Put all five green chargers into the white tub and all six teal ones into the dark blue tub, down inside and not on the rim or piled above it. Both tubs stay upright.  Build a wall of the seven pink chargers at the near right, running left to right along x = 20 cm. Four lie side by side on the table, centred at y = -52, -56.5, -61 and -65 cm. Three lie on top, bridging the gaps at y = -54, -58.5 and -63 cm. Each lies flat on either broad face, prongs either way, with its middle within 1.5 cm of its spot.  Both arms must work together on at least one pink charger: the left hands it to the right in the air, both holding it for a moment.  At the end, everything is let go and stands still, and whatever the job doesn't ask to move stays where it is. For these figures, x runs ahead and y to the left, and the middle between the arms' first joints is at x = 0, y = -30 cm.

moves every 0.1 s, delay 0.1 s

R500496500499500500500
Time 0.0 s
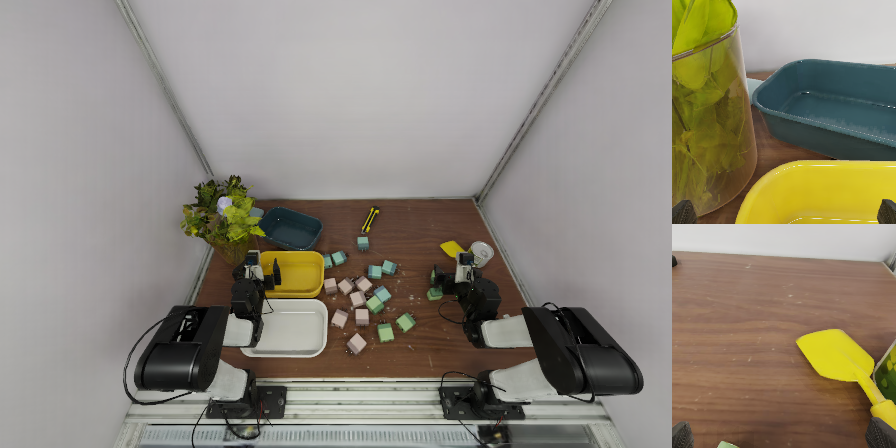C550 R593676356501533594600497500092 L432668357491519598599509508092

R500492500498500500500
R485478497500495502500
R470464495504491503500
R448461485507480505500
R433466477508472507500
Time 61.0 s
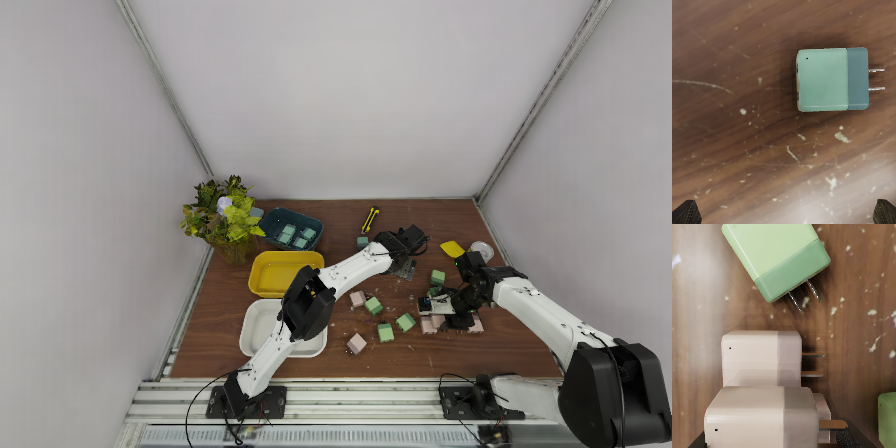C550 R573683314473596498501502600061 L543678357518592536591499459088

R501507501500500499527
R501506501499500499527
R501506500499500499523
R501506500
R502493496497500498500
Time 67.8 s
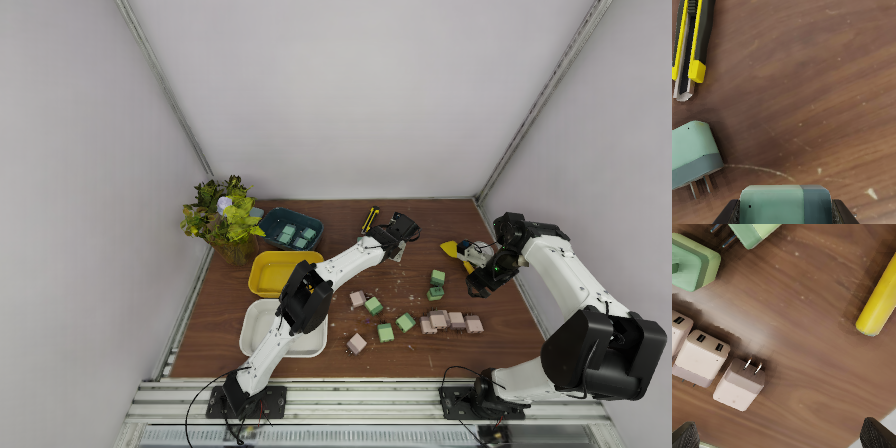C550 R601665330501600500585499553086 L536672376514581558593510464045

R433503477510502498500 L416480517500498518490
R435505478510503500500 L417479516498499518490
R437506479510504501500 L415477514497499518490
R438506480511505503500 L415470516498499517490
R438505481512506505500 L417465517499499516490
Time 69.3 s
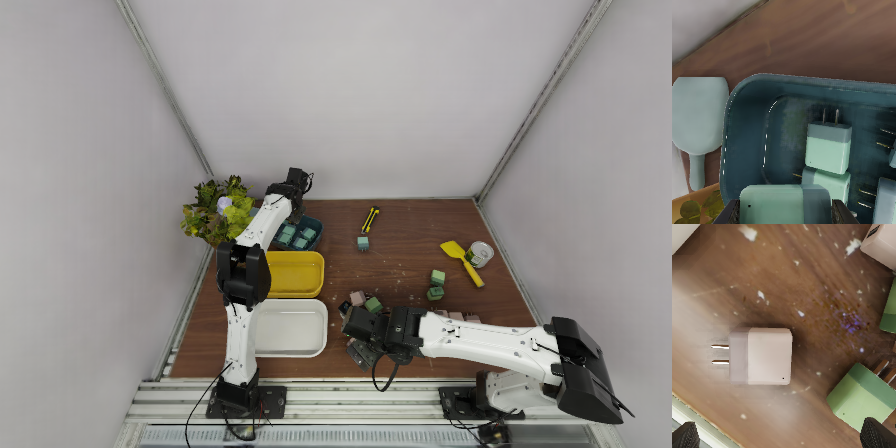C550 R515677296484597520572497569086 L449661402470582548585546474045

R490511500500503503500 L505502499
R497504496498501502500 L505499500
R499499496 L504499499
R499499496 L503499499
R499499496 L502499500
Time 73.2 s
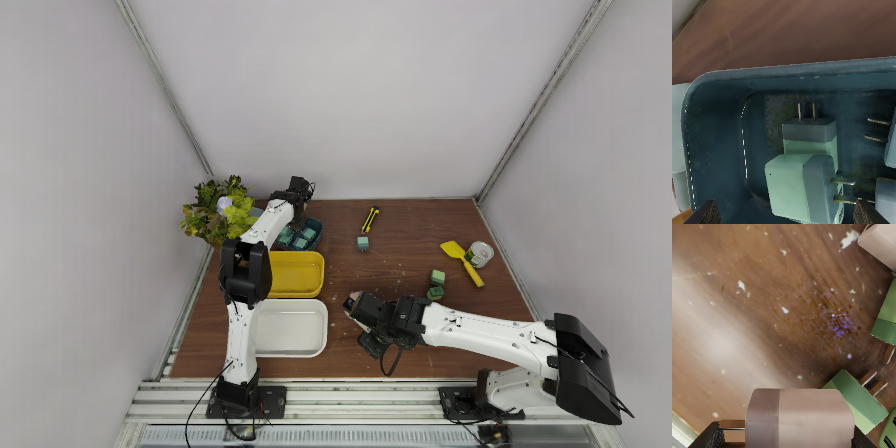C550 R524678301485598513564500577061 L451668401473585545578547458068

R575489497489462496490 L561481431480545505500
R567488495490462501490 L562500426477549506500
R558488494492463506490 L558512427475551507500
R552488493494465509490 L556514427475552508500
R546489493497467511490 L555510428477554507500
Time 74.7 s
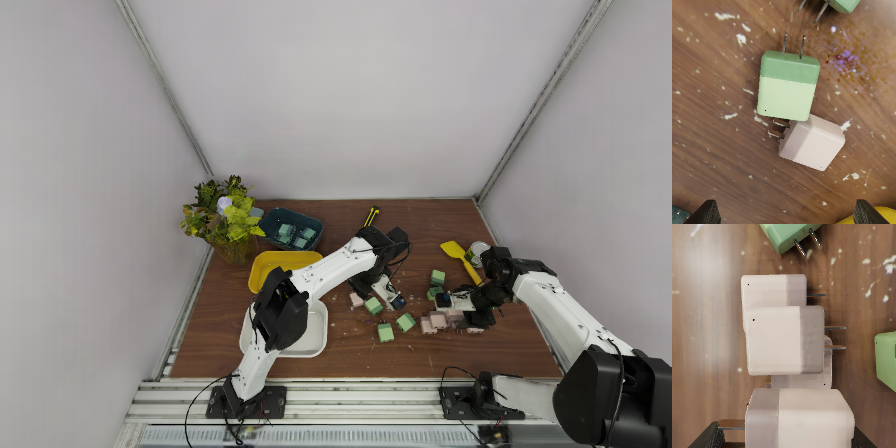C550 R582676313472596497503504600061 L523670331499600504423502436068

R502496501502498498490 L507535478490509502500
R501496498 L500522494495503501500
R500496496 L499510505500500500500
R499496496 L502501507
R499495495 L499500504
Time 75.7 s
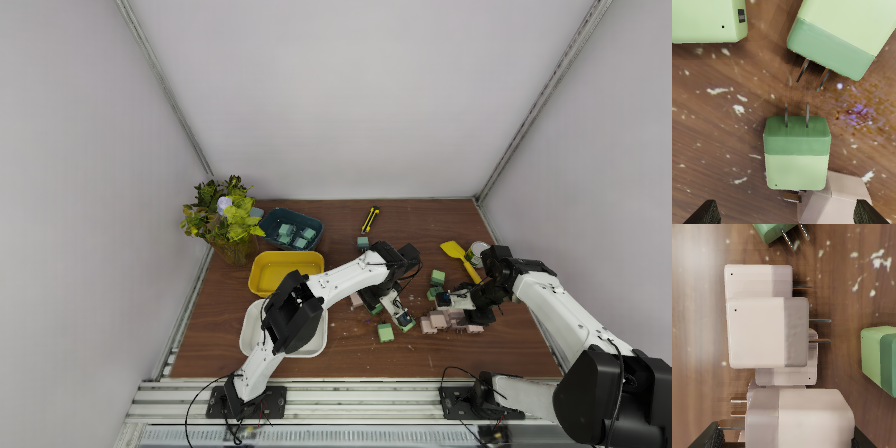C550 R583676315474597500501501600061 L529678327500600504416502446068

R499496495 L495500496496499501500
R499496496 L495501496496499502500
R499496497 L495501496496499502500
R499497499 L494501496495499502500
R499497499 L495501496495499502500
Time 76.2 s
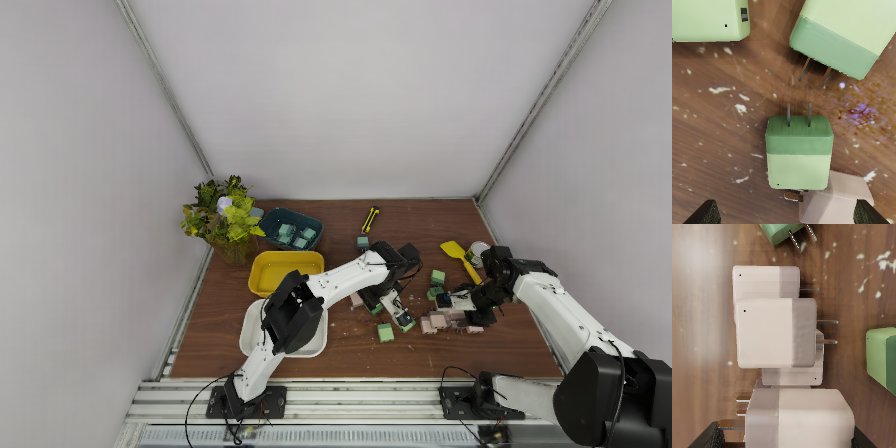C550 R583676314474596499501502600061 L529678327500600505416503446068

R499497499 L495501496495499502500
R500497499 L495501496495499502500
R499497499 L495501495495499502500
R499497499 L495500496495499502500
R499497499 L495501495495499501500
R500497499 L495503495495499501500
R500497499 L496503495495499501500
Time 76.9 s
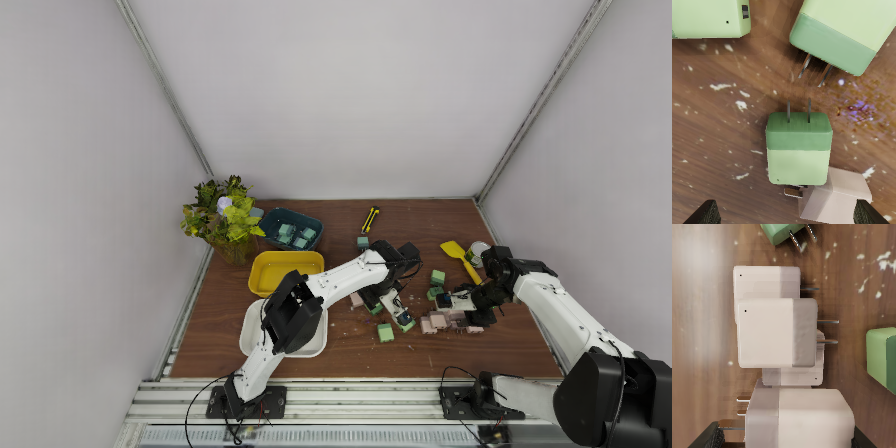C550 R583676314474596499501502600061 L529677327500600505416503445068

R499497500 L496503494495499501500
R499498500 L496503494495499501500
R500498501 L496503494495499501500
R502508503 L498515495496500500500
R503519505 L501528496497500499500
R503525504 L499538495497500500500
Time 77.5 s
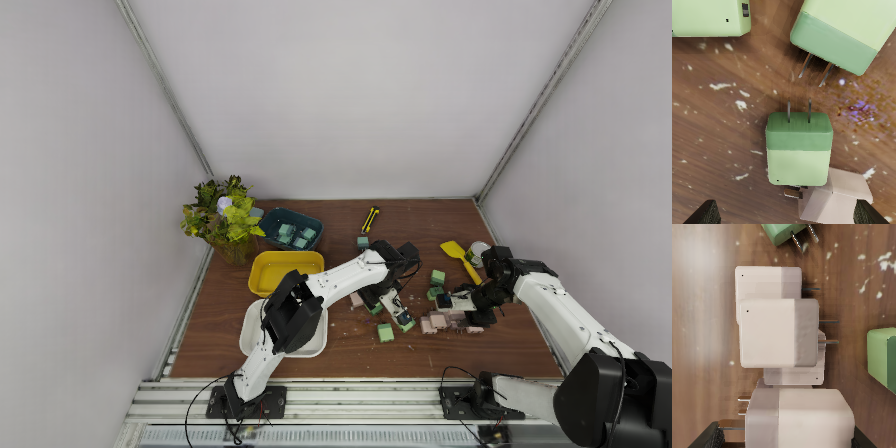C550 R583676314474597499500501600061 L529679327500600504416502445068

R502527501 L499540495497500500500
R501520502 L500530496
R501514502 L500522496497500500500
R501512502 L500515495497500500500
R500511499499500501490 L500512495497500501500
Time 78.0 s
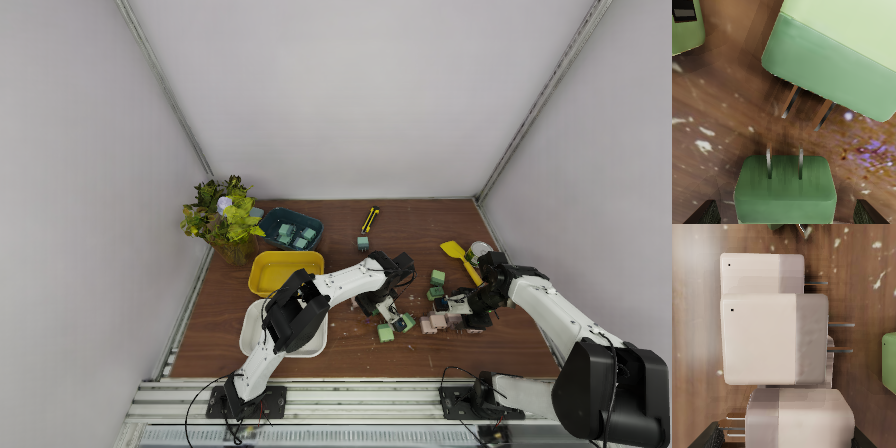C550 R584682314474597499500501600061 L528689327499600504416501445068

R500510499499500501527 L498513494496500501460
R500508499498500501527 L497514494496500502460
R500507498498500501523 L497513493496500502468
R500506498 L497513493496500502479
R499491494497501501500 L494498491495500503479
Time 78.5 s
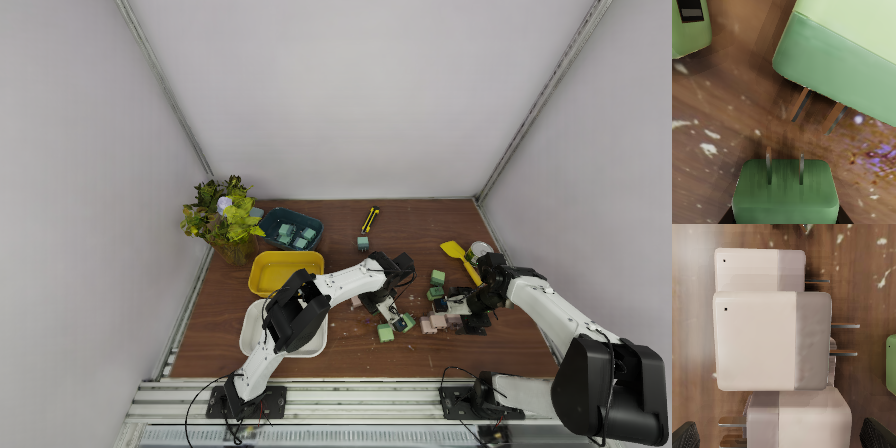C550 R584684314474597499500501600086 L528689327500600504416502445040

R499476490496501501500 L490482489494500504479
R499458490497501501500 L483461488495496503490
R499447492 L479442489496491501490
R499454494499501501500 L460438486497485500490
R500466494498501501500 L445439483497479499490
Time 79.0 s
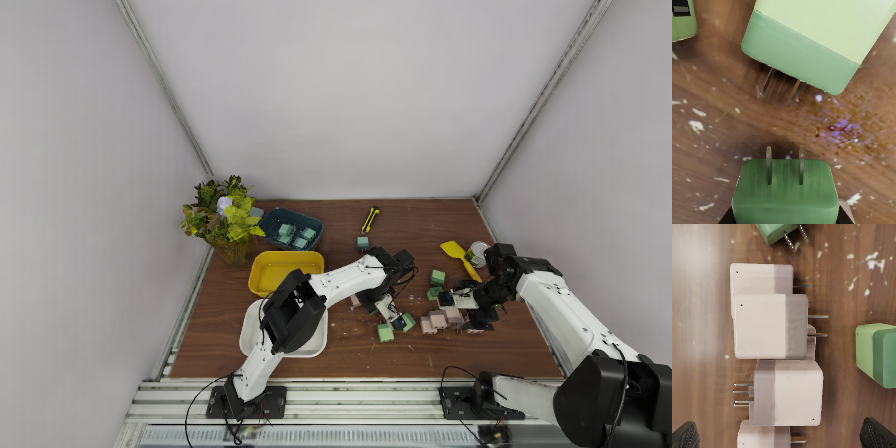C550 R584671315474597501500499600086 L524682325497600502418498443040

R499486493496501501500 L431453479497475499490
R498497494495501501500 L425469476497473500490
R498502496496501501500 L423482474496471500490
R499502498497501501500 L424486474496470500490
R499502499 L424486474497470500490
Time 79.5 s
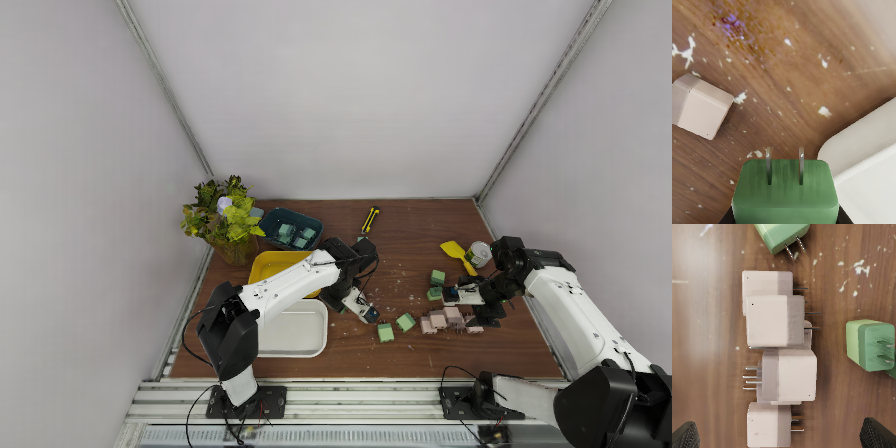C550 R584665314474597500500500600086 L497666320497600501439499421040

R499502499 L425486474497470500490
R499502499 L426488472496472500490
R499502499 L426490472496473500490
R499502499 L429494472496477499490
R499502499 L432497472496480499490
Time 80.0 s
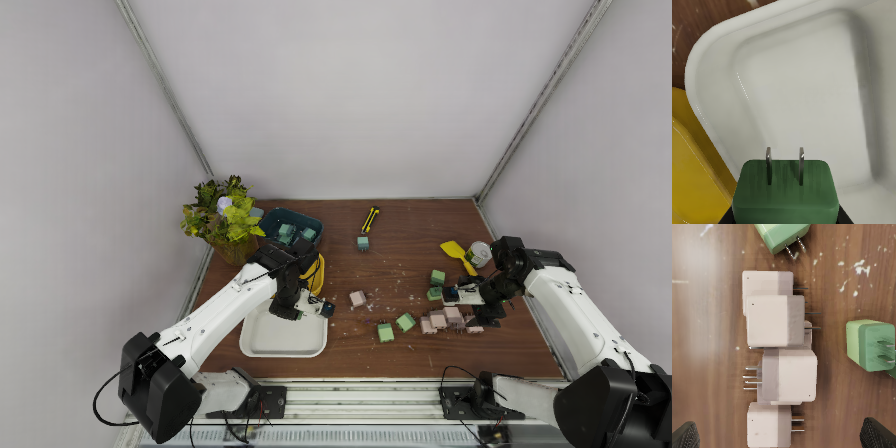C550 R584665314474597500500500600086 L468661314498600501470500405040

R499501499 L444505479498485498490
L456511486500490498490
L474518490499494498490
L486520494499497498490
L496513496
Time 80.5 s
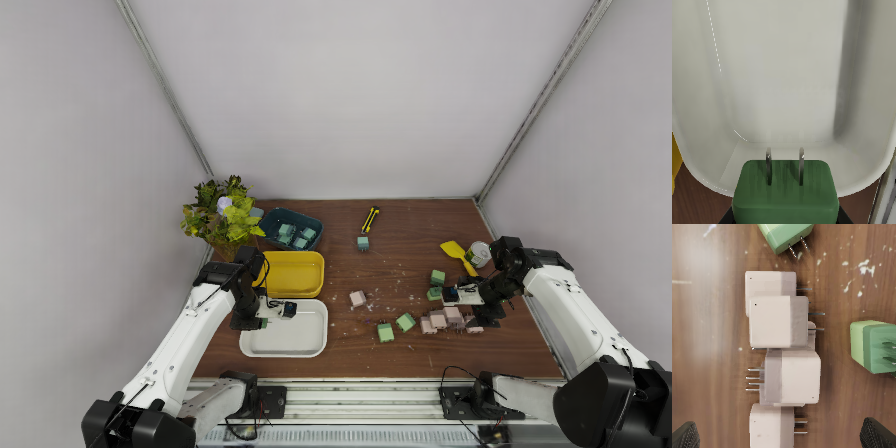C550 R584666314474596498500502600086 L443664308497600500498500400040

L500506497499500498490
L502500498
L502500498
L502500497
L503500497
L503500497
L503500497
L503500497
L503500497
L502500497
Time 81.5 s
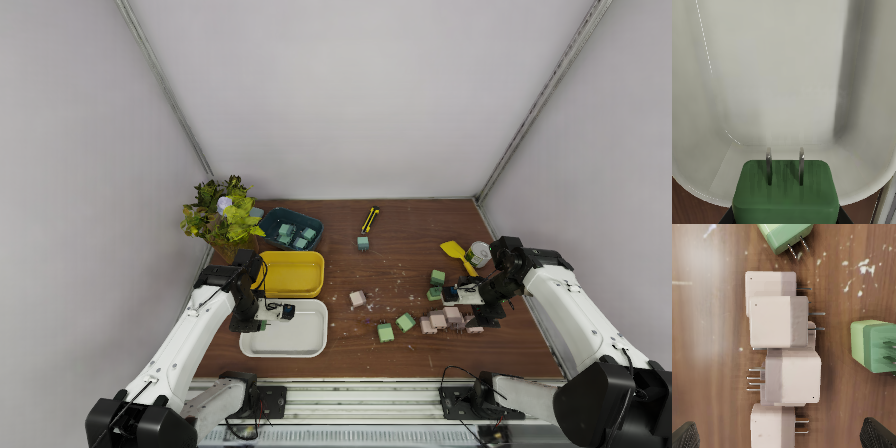C550 R584666314473596498501502600086 L442666307498600499498499400040

L502500498
L501500498
L500500498
L500500498
L500500498
L500500498
L500500498
L500500498
L500500498
L500500498
L502513503502499500490
L503527508505499501490
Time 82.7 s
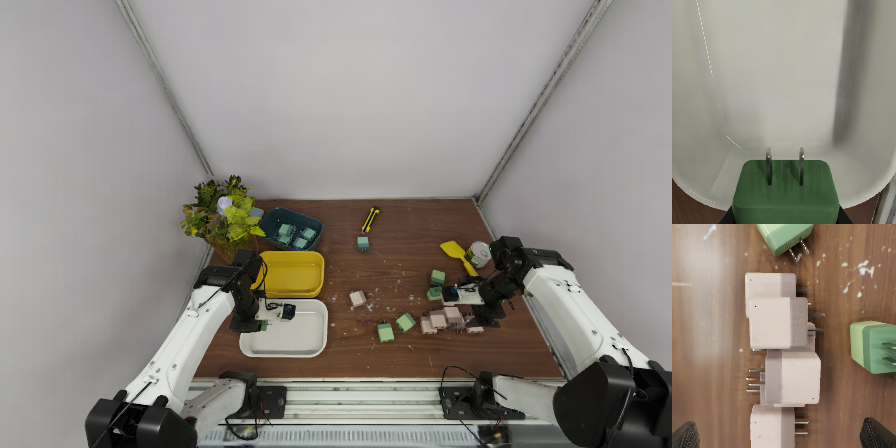C550 R584666314473596498501502600086 L443666307499600499498499400040

L503546508504499501490
L502555510504498501490
L501548509503498501490
L500538508502499501490
L501520511504499501514
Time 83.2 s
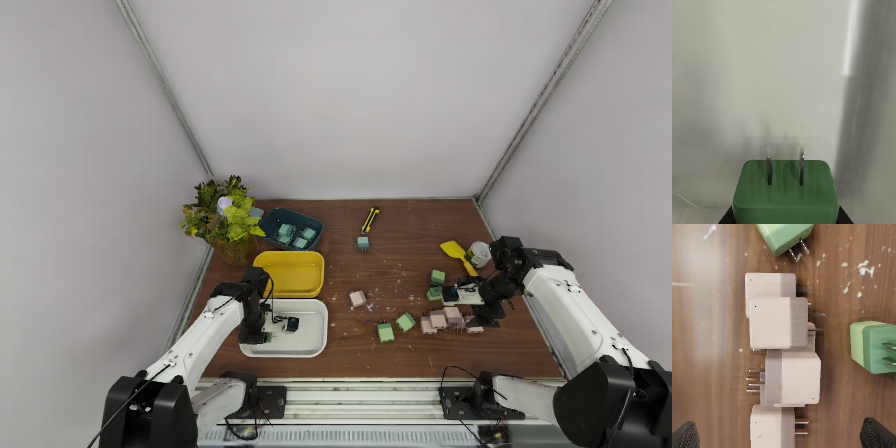C550 R584666314473596498501502600086 L443684304499600496499496400040

L501509511505499501514
L500503510504499501512
L500502506
L499502504
L499502503
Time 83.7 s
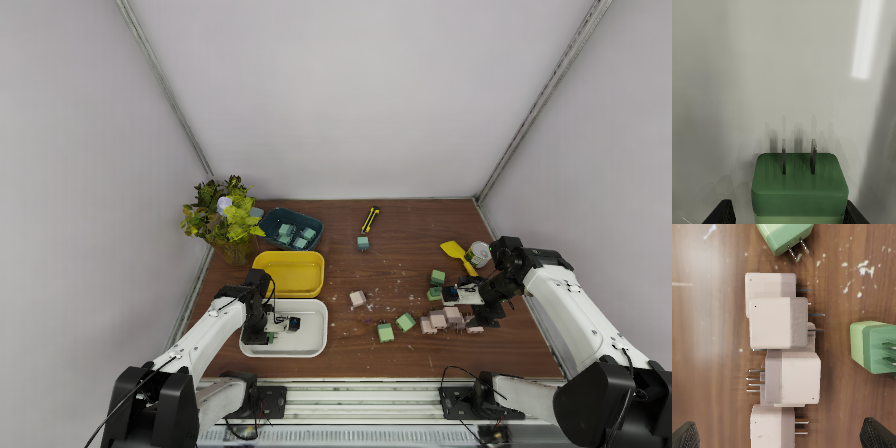C550 R584666314473596498501502600086 L443687306499600499499499400053

L499502502
L499502502
L499489498499499502500
L498476494498498502500
L504457497498497502515
L509444503500496502515
L531451513500493502509
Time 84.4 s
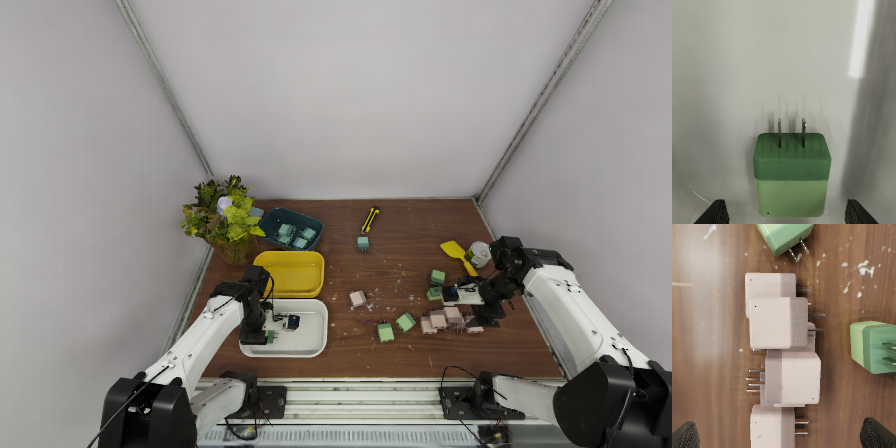C550 R584666314473596498501502600086 L444680306499600499499499400063

L549464519499489502500
L565482526498485501500
L571491533501481500500
L574496536503478500500
L577497537504478499500
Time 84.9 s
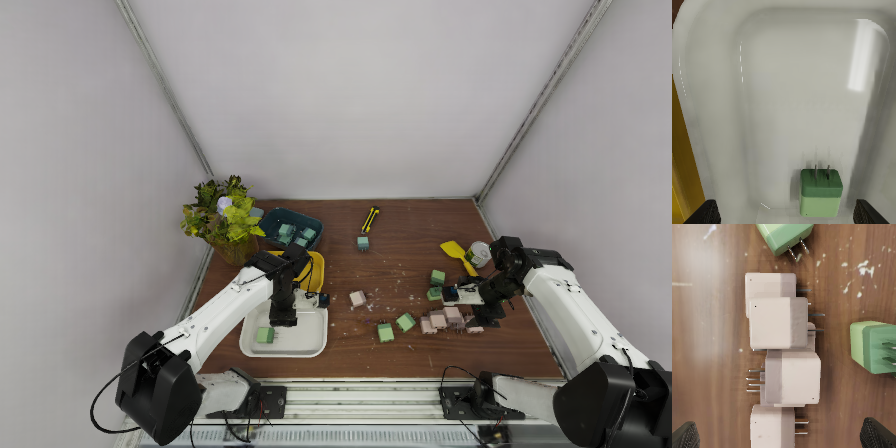C550 R584666314473596498501502600086 L467668315499600498503498400068

L574499535503478500500
L570500531502478502500
L570503530502479502500
L571507529502481502500
L564516529503484500500
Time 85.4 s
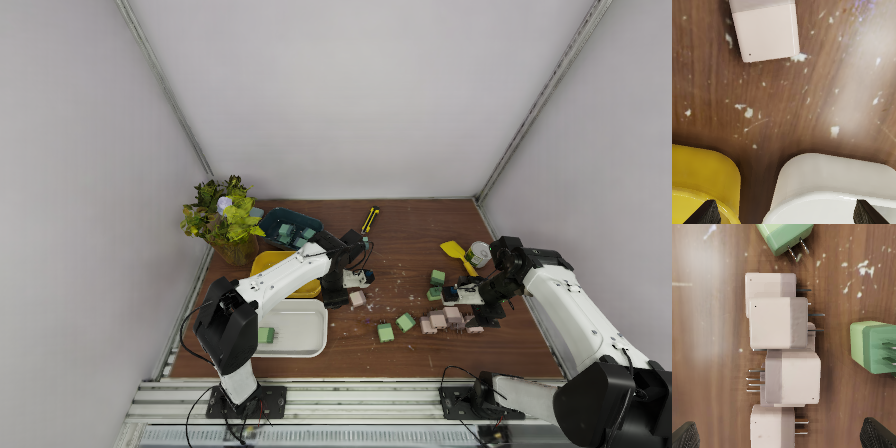C550 R584666314473596498501502600086 L498668328500600499522499403068

L557524527504487499500
L532531516503490501500
L516533509502493502500
L505520503501496501500
L501508500500498501500
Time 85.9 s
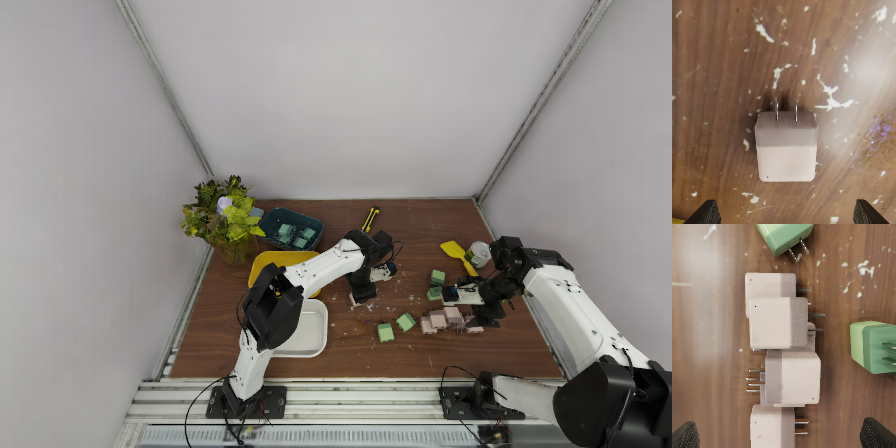C550 R584666314473596498501502600086 L513677334501600499533499405068

L501504501
L502503502
L502504502
L503503502
L503504502
L503504502
L502504502
L502503502
L503504502
L503504502
L502504502
L502503502
L502503502
R487496507508499503500 L505518504502500500500
R475491514516498506500 L508532506
R458481521530494512500 L507540505
